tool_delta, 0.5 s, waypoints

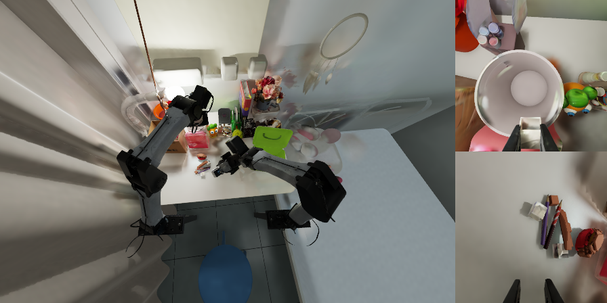R -32 662 209, -65 76 -4, -50 -38 78, 25. L -145 549 419, -15 87 46, 98 7 19, 18. Camera 730, 2 91 42, 100 -2 0

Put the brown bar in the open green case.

R515515515494507491499 L544490513498510507482
